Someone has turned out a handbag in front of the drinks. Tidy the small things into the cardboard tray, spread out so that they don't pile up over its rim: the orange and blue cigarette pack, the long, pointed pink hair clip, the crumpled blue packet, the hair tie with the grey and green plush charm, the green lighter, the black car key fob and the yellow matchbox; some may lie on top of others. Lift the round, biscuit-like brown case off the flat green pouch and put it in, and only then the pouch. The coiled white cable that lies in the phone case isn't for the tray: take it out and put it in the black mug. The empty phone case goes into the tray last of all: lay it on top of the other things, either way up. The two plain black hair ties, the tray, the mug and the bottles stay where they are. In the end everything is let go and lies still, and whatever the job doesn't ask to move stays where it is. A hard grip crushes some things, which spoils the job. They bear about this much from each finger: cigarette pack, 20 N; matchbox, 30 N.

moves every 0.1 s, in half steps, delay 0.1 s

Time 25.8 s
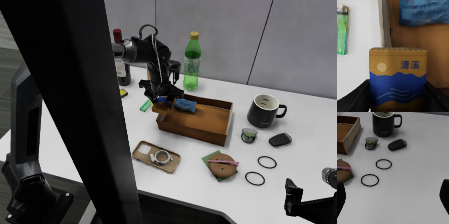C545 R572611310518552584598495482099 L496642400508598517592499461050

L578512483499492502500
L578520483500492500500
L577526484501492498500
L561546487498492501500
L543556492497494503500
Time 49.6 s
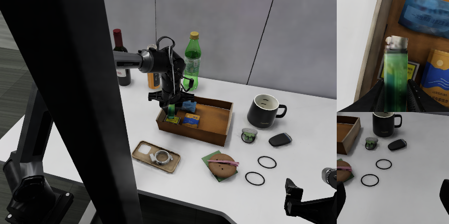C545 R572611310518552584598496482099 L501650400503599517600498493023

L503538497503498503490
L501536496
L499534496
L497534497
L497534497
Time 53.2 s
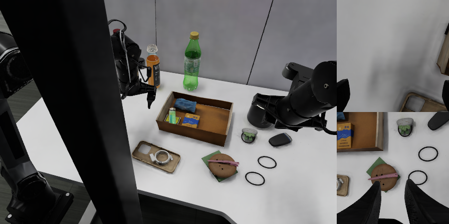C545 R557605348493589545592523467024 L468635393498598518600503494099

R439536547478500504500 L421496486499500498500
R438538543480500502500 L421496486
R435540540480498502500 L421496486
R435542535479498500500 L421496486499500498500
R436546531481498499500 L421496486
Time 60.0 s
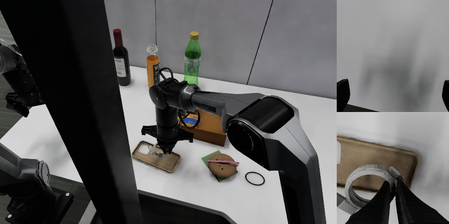C545 R499652360502600498597498477005 L404635381497599517600504494099

R502464499508500506495
R504426501516498512495
R523406508520490511495
R540406515523482506495
R562442521518472497495
R581472528515470487495
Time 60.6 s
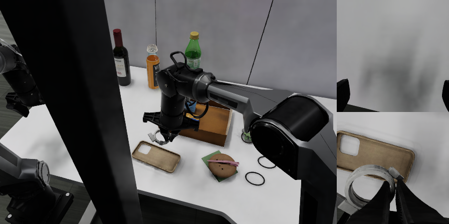C545 R501636361495599509598507484005 L404635381497599517600504494099

R591494532507466481495
R592502531504466478495
R591502534505464480495
R591502534505464482495
R590502536510464485495
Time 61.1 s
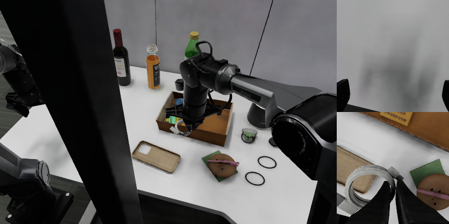C545 R517633367501599514600498507005 L404635381497599517600504494099

R588502537513464486495
R585500542517464487495
R582498545518464489495
R580498547518464489495
R580498547517466487495
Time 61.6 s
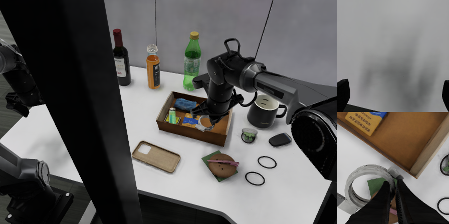C545 R533632374505597522594488531005 L404635381497599517600504494099

R581498549518466484495
R581498549518466484495
R579498550518466484495
R579498550516466485495
R578496552516466483495
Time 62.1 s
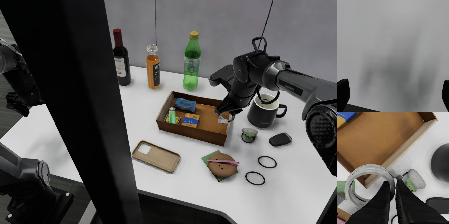C545 R549631383506594533583477550005 L404635381497599517600504494099

R578496552516466483495
R574498555516468483495
R573500558516468483495
R570502561516470483495
R570502561516470483495
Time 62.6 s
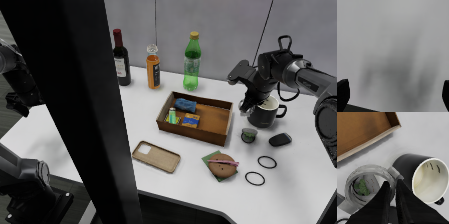C545 R564630392508590543566462565005 L404635381497599517600504494099

R567500560516472483495
R562500555514476483495
R548502544511482486495
R540504538509486489495
R533504534508488491495
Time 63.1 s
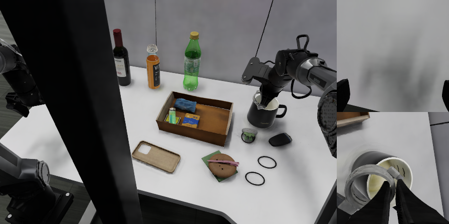C545 R576629401509585552548451573005 L404635381497599517600504494099

R530504531507490494495
R527504528507492494495
R523506522505494496495
R521506521505496496495
R521506521506496498495
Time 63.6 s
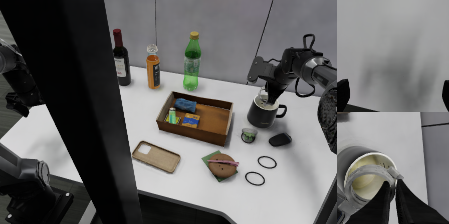C545 R580629405509583555540446575005 L404635381497599517600504494099

R521506521506496498495
R521504521505496496495
R517506516
R512506511
R509506510
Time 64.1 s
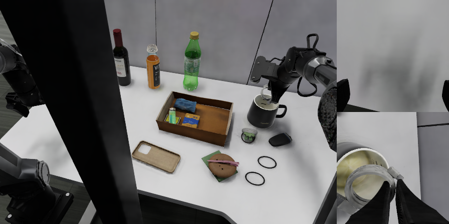C545 R583629407509582556535444575005 L404635381497599517600504494099

R507506508
R507508508
R507508508
R506506507
R506504505
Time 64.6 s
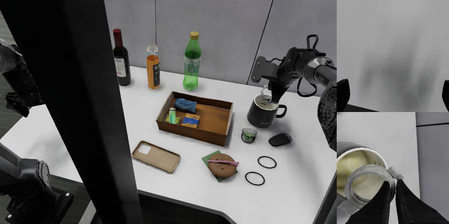C545 R583629408509582557535444575005 L404635381497599517600504494099

hold
hold
hold
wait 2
R501516504
R503534510
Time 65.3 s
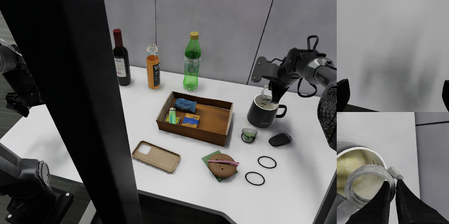C545 R584630409509581557536444574005 L404635381497599517600504494099

R503550510
R503558503500502500495
R501550498
R501542496
R501534496
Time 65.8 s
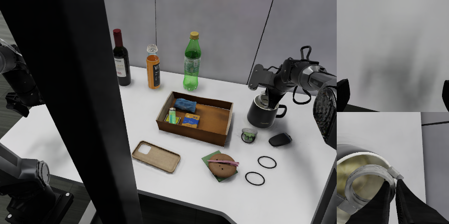C545 R584638410509581558537443573005 L404635381497599517600504494099

R501530496
R501528496
R501524496
R500524494
R498526494
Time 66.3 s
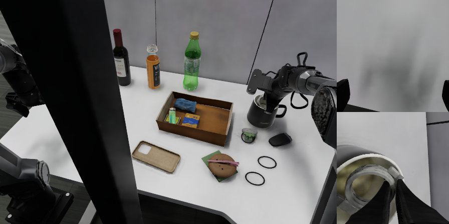C545 R584642411509580559537443573005 L404635381497599517600504494099

R496528495
R496528495
R496526493496498499514
R497526488494498500508
R496526487494498500500
